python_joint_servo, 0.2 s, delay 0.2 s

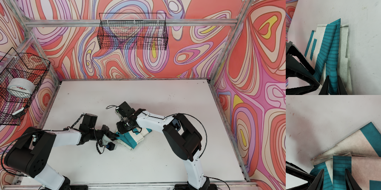R joints 47 117 81 -27 -8 17, 315 63 51, 21 43 -88, 55 -79 -26, 33. L joints -20 94 33 5 42 102, 268 92 42, 18 -78 -60, -64 38 -67, 12. Camera -123 -55 887, 63 0 -77, -1 -100 0
right.servo_j([0.812, 2.042, 1.411, -0.463, -0.147, 0.301])
right.gripper.move(0.033)
left.servo_j([-0.343, 1.637, 0.582, 0.093, 0.739, 1.772])
left.gripper.move(0.012)

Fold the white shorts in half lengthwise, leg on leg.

right.gripper.move(0.000)
left.gripper.move(0.000)
